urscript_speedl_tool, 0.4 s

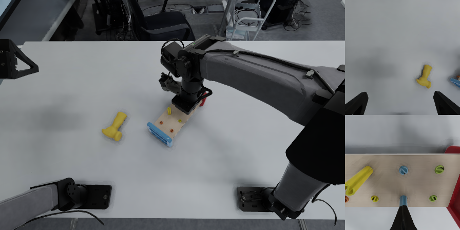R 50 474 235, 0 100 1, 62 0 79, 0. L -352 245 218, 0 88 48, 100 -1 1, 92. Camera 563, -1 92 40, 100 1 0

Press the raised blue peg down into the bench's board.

speedl(in_tool([-0.007, 0.000, 0.025, 0.00, -0.01, 0.00]), a=5) # right
rq_move(255) # right
speedl(in_tool([0.000, 0.000, 0.000, 0.00, 0.00, 0.00]), a=5) # left
rq_move(0) # left
